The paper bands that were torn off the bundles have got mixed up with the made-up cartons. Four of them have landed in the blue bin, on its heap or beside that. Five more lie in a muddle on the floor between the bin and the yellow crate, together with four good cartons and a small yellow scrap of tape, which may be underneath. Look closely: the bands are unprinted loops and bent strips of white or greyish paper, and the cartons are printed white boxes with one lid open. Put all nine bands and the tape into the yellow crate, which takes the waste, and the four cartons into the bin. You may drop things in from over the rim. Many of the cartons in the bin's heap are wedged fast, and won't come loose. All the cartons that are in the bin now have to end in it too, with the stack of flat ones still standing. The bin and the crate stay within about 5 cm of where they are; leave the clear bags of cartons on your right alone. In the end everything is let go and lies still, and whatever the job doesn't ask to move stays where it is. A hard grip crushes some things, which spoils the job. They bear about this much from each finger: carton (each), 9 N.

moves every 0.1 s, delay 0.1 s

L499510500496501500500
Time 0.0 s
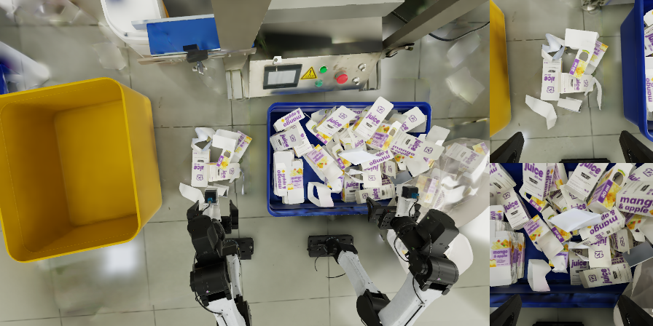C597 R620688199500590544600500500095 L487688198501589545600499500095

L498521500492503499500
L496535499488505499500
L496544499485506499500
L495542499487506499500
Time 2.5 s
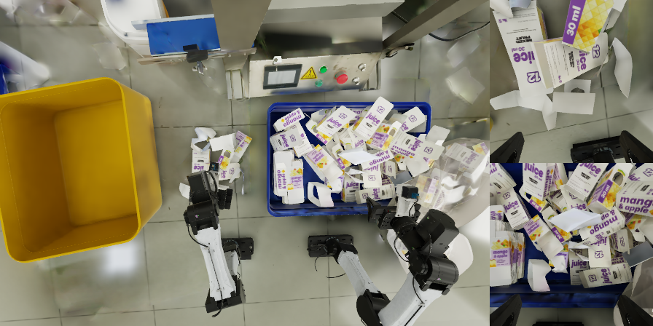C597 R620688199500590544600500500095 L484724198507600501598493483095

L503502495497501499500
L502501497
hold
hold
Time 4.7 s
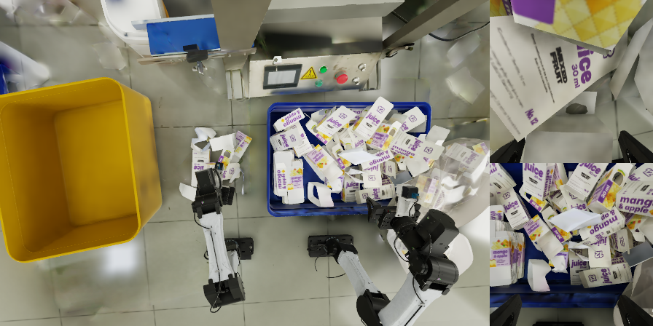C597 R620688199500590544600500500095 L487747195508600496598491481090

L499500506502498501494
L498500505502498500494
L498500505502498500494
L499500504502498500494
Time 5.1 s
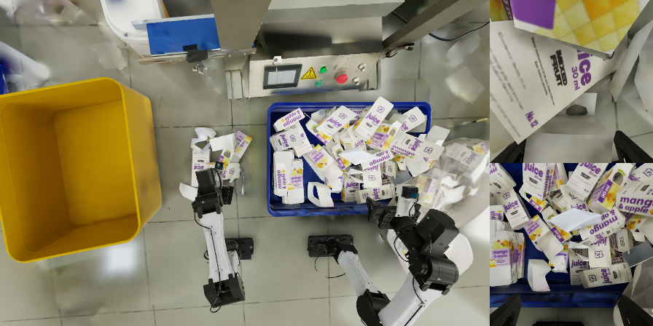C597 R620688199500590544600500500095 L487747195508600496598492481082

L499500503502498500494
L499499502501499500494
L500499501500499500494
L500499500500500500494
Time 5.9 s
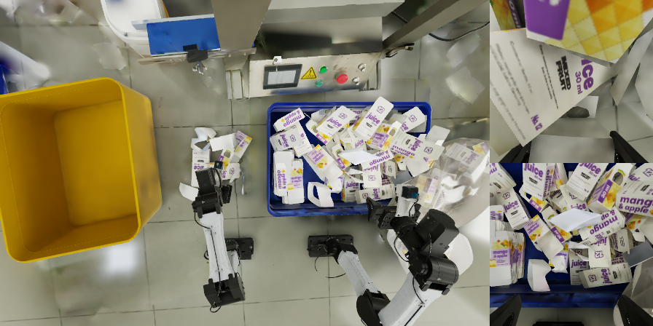C597 R620688199500590544600500500095 L487747196508600498598492483074

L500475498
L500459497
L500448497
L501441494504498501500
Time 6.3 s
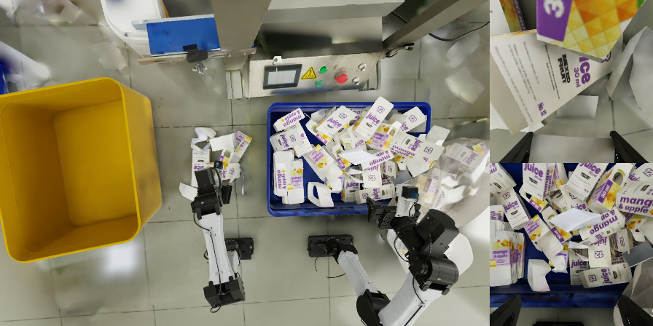C597 R620688199500590544600500500095 L486739198507600498598492483074

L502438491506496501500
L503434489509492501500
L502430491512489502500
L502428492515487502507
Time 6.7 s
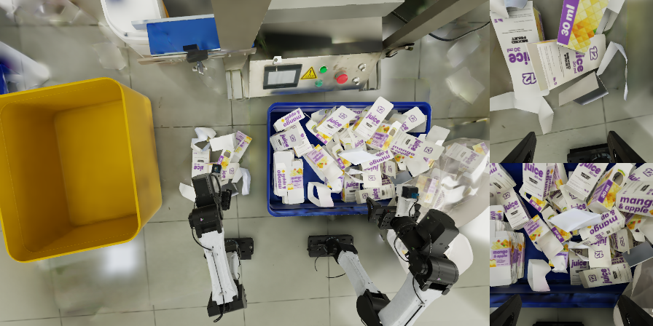C597 R620688199500590544600500500095 L486720198505599509599496488071

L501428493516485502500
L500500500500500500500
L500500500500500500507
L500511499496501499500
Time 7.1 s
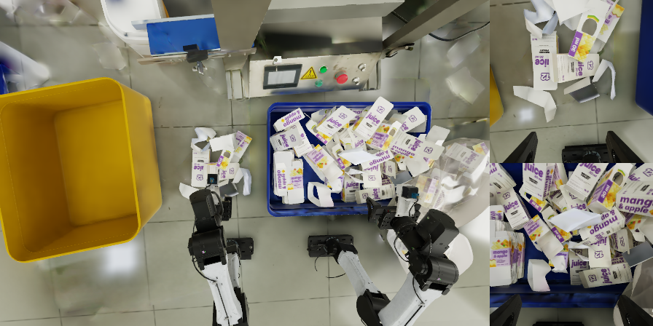C597 R620688199500590544600500500095 L487710197503599516600497495067

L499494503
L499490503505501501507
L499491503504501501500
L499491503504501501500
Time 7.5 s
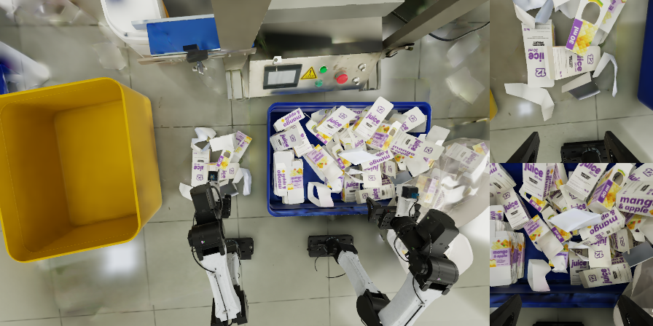C597 R620688199500590544600500500095 L487711197504599515600497495063

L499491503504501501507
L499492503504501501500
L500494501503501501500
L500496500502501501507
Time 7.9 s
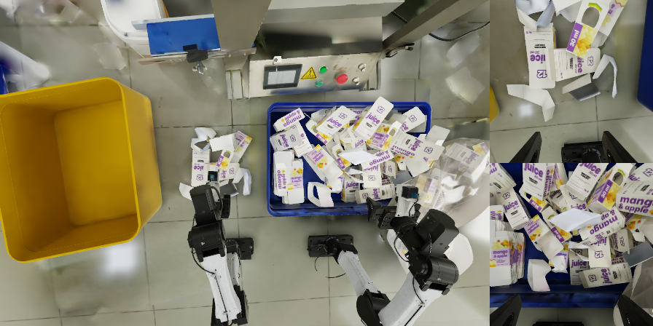C597 R620688199500590544600500500095 L486709198503598517600498494061

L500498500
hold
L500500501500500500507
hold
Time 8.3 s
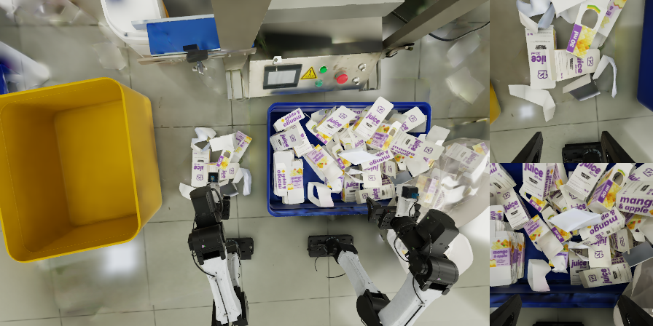C597 R620688199500590544600500500095 L487709197503598518600498494057

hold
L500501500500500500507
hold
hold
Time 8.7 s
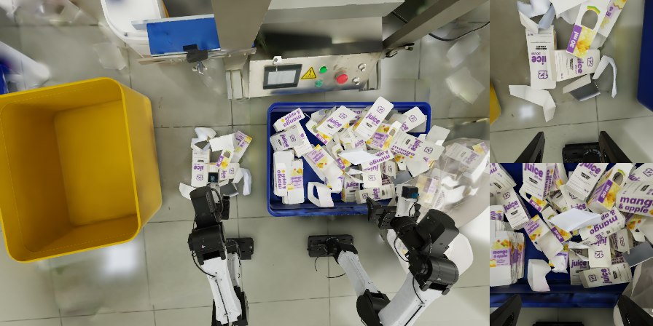C597 R620688199500590544600500500095 L486708198503598518600498494053

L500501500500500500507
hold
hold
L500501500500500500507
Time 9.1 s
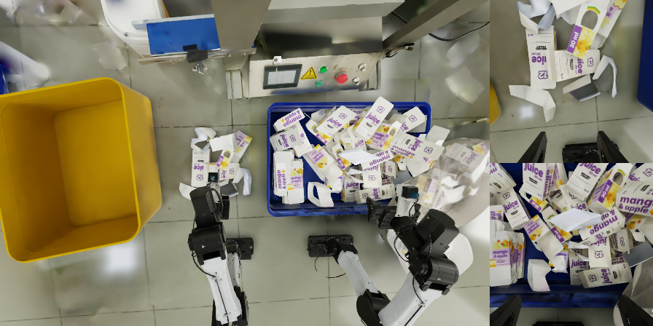C597 R620688199500590544600500500095 L486708198503598519600498494051

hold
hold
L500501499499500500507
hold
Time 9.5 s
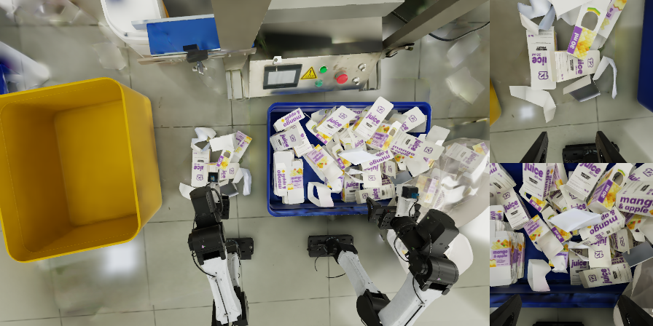C597 R620688199500590544600500500095 L486708198503598519600498494047

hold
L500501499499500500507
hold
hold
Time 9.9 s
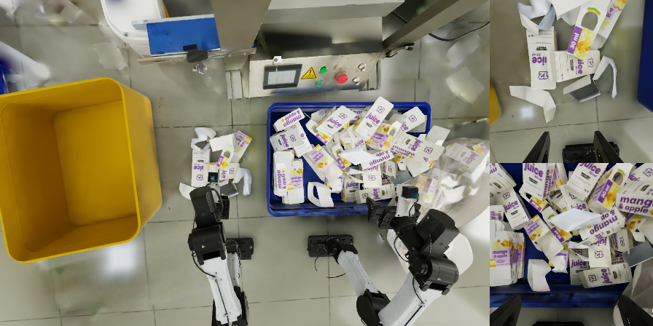C597 R620688199500590544600500500095 L486708198503598519600498494043

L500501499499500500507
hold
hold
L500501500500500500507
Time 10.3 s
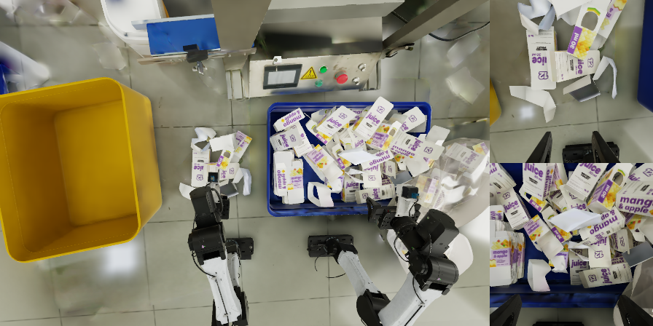C597 R620688199500590544600500500095 L486708198503598519600498494040

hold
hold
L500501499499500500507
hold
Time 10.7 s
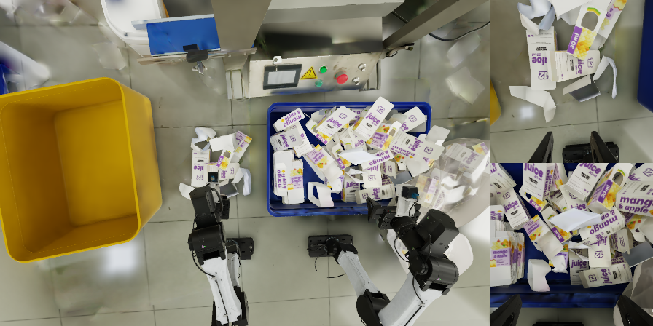C597 R620688199500590544600500500095 L486708198503598519600498494037

hold
L500501500500500500507
hold
hold
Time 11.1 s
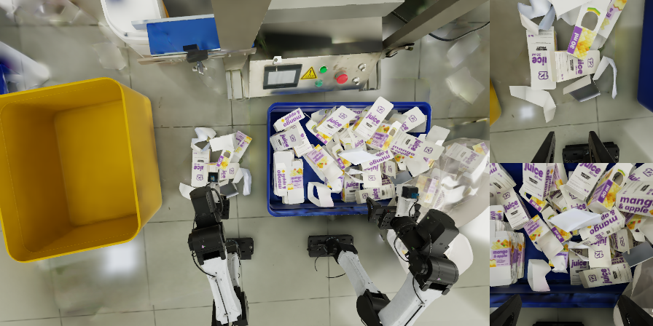C597 R620688199500590544600500500095 L486708198503598519600498494033

L500501500500500500507
hold
hold
L500500500500500500507
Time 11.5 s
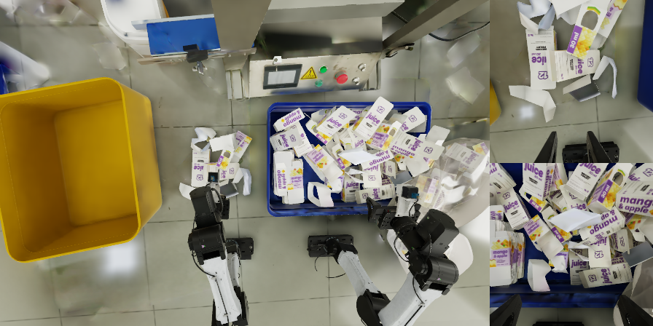C597 R620688199500590544600500500095 L486709198503598518600498494030

hold
hold
L500500500500500500507
hold
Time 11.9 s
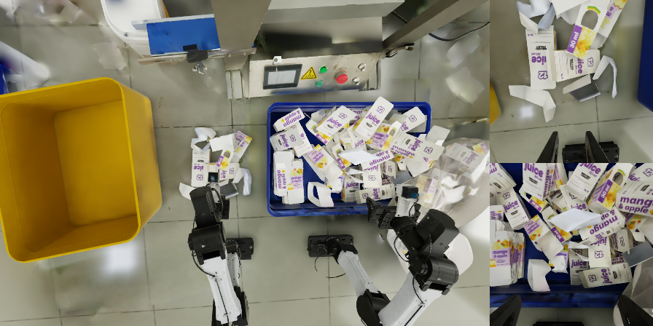C597 R620688199500590544600500500095 L486709198503598518600498494027

hold
L500499500500500500507
hold
hold
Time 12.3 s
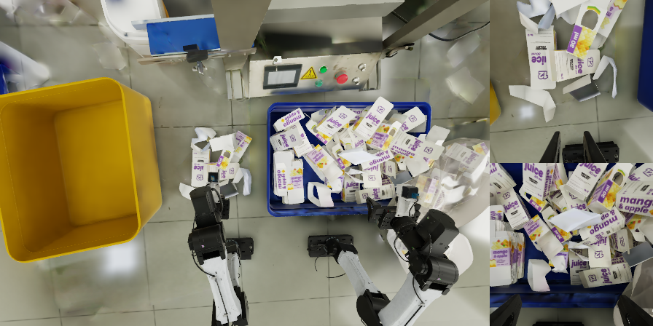C597 R620688199500590544600500500095 L486709198503598518600498494023

L500499500500500500507
hold
hold
L500499501500500500507
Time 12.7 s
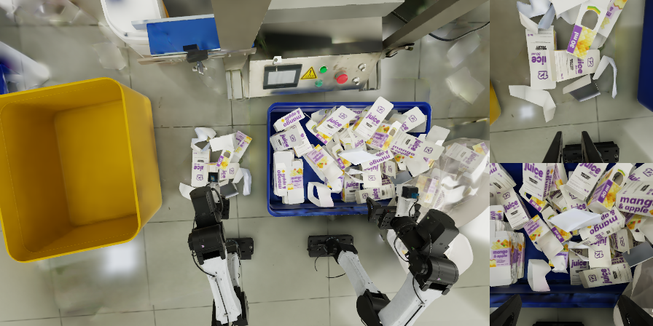C597 R620688199500590544600500500095 L486709198503598518600498494020

hold
hold
L499499501500500500507
hold
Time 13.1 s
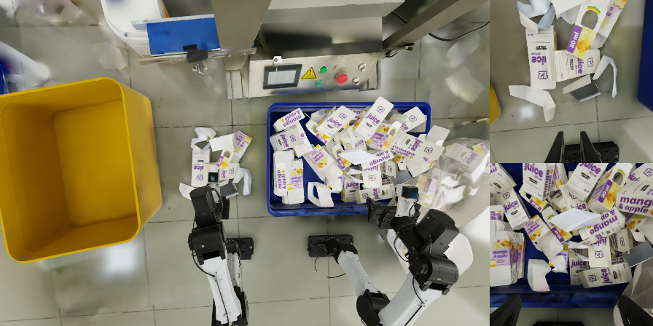C597 R620688199500590544600500500095 L486709198503598518600498494016

hold
L500500501500500500507
hold
hold
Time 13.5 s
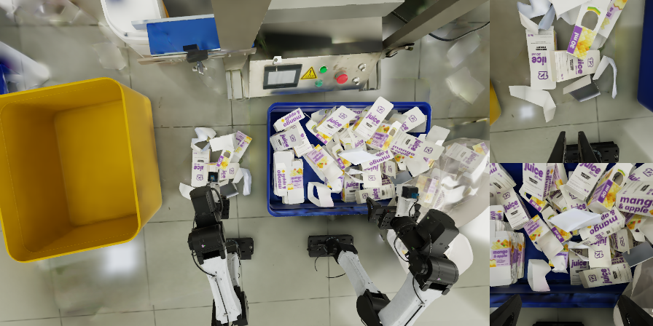C597 R620688199500590544600500500095 L486709198503598518600498494013

L500500500500500500507
hold
hold
L500500500500500500507
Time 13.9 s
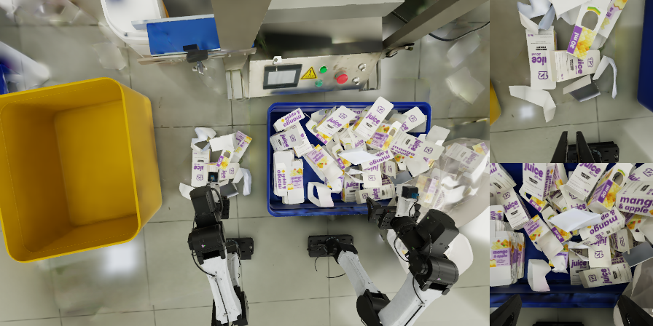C597 R620688199500590544600500500095 L486709198503598518600498494010

hold
hold
L500500500500500500507
hold
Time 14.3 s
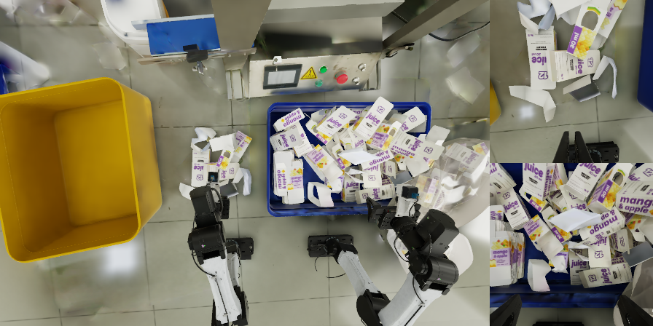C597 R620688199500590544600500500095 L486709198503598518600498494006

hold
L500500500500500500507
hold
hold
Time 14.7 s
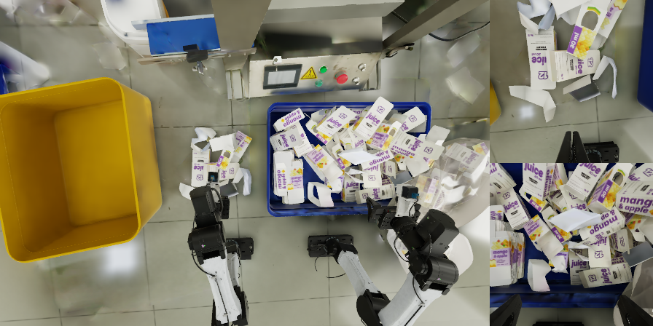C597 R620688199500590544600500500095 L486709198503598518600498494002

L500500500500500500507
hold
hold
L500500500500500500507
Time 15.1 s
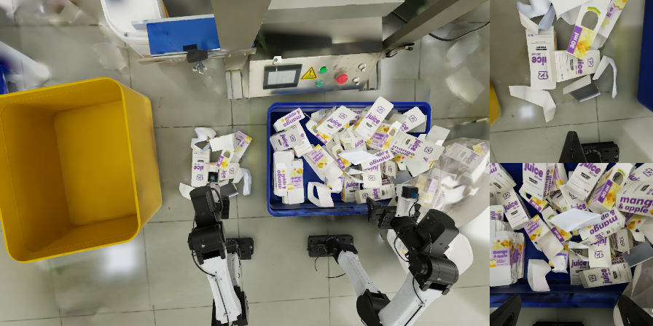C597 R620688199500590544600500500095 L486709198503598518600498494000

hold
L501502500500504502514
L502504499500508503506
L503507498500515506500
L504511497500520508500
L505513496500524510510
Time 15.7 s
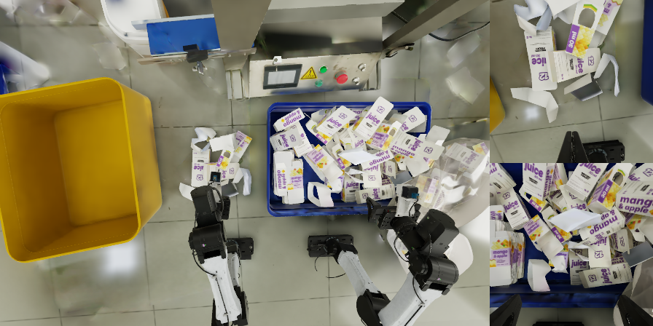C597 R620688199500590544600500500095 L487710198501599517599501483003

L504511497501525511510
L504508498502526511510
L504509498503526511505
L503510498503526511507
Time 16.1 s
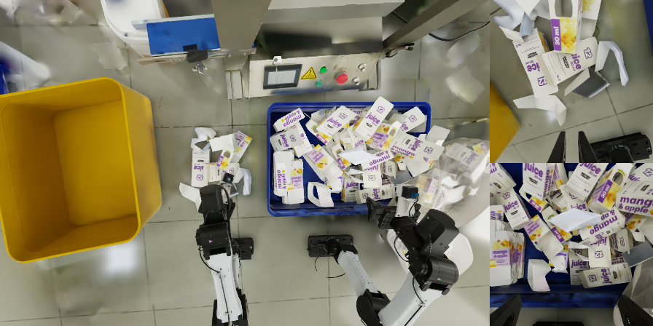C597 R620688199500590544600500500095 L489714197497599516591510459016

L503510498502526511505
L503509500503527511507
L503509500502527511505
L504510499502527511508
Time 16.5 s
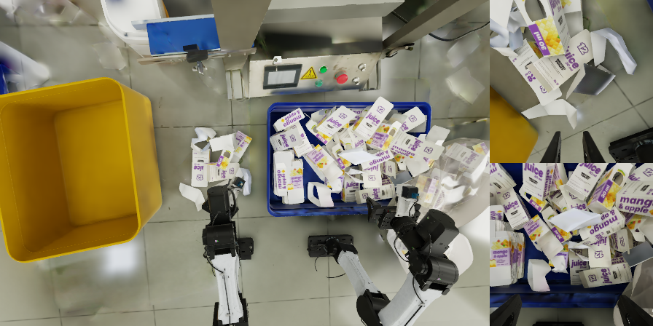C597 R620688199500590544600500500095 L491718196492598518575517437025

L503509500502525511505
L502506500503519508500
L501506500503517507505
L502506500503517507505
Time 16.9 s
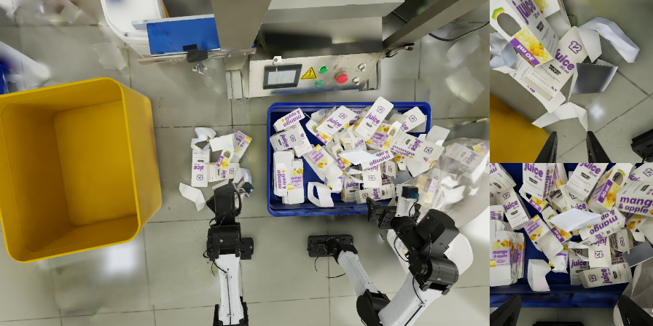C597 R620688199500590544600500500095 L492720195489597520559523422032

L503507499502517507500
L503506499502516507500
L502506500502516507500
L502504500502511505500
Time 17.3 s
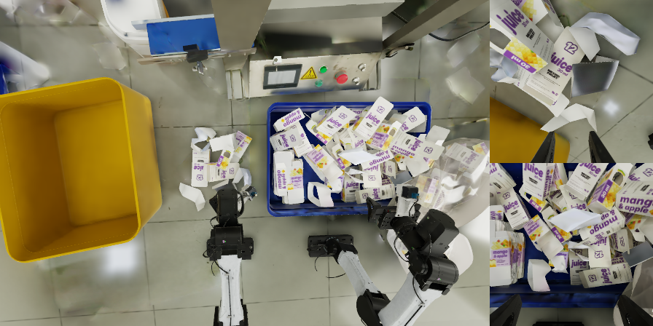C597 R620688199500590544600500500095 L493722195487597522544526414035

L501503500502507503500
L500501500502503501500
L500502499
L500502498
